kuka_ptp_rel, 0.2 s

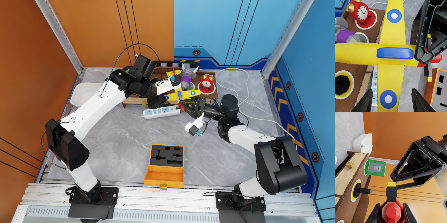R joints 17 87 39 47 -55 -99, 323 -56 246, 29 96 0, -15 5 99, 30. L joints -34 101 102 -55 19 37, 343 10 255, 27 -57 -78, -95 -27 -14, 54. Camera -134 -26 905, 54 4 -84, 4 -100 -2

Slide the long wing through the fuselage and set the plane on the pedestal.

R: PTP_REL {A1 -0.21, A2 0.53, A3 0.40, A4 0.07, A5 -1.02, A6 0.04}
R: GRIP(0.0)
L: PTP_REL {A1 0.70, A2 -1.28, A3 -0.25, A4 -1.33, A5 0.27, A6 0.51}
L: GRIP(54.4)
